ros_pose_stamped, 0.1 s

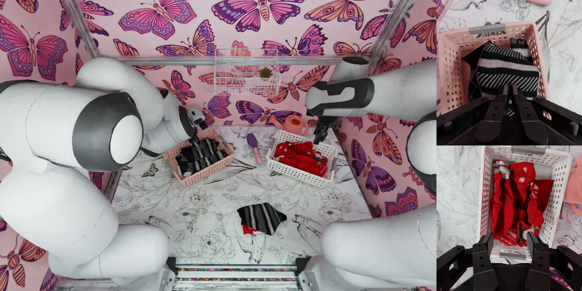R 463 -331 232, 0 -1 -100, 95 -31 0, 46. L 473 146 154, 15 -32 -93, -90 -43 0, 4. Camera -136 61 890, 64 1 -77, 1 -100 0
right_pose: {position: {x: 0.4629, y: -0.3309, z: 0.2318}, orientation: {x: 0.810, y: 0.587, z: -0.001, w: 0.003}}
right_gripper: {position: 0.0463}
left_pose: {position: {x: 0.4728, y: 0.1463, z: 0.1541}, orientation: {x: 0.830, y: -0.526, z: 0.154, w: 0.098}}
left_gripper: {position: 0.0042}

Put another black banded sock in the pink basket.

right_pose: {position: {x: 0.4628, y: -0.3309, z: 0.2319}, orientation: {x: 0.810, y: 0.587, z: -0.001, w: 0.003}}
right_gripper: {position: 0.0460}
left_pose: {position: {x: 0.4798, y: 0.1463, z: 0.1236}, orientation: {x: 0.830, y: -0.527, z: 0.154, w: 0.100}}
left_gripper: {position: 0.0000}
